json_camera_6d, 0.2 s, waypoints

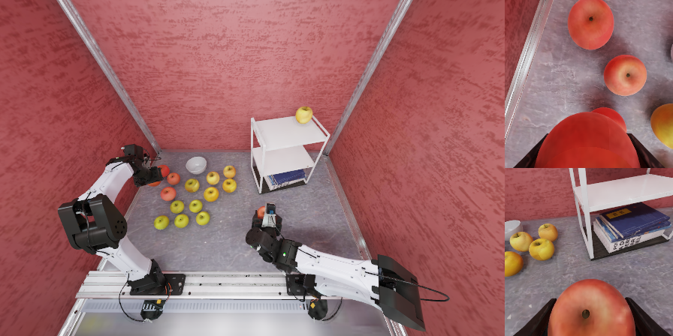R 53 192 680, -4 -49 87, 100 5 7, 68. L -494 62 810, -14 32 94, 93 -27 23, 66. Camera 799, 1 -64 -77
{"right": {"position": [0.053, 0.192, 0.680], "rotation": [0.080, -0.870, -0.486, 0.996, 0.050, 0.074], "gripper": 0.068}, "left": {"position": [-0.494, 0.062, 0.810], "rotation": [-0.332, -0.908, 0.255, 0.932, -0.275, 0.235], "gripper": 0.066}}

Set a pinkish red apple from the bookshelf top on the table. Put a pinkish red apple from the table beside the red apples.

{"right": {"position": [0.053, 0.216, 0.711], "rotation": [0.106, -0.852, -0.512, 0.994, 0.104, 0.033], "gripper": 0.026}, "left": {"position": [-0.530, 0.067, 0.845], "rotation": [-0.427, -0.876, 0.226, 0.886, -0.355, 0.300], "gripper": 0.026}}
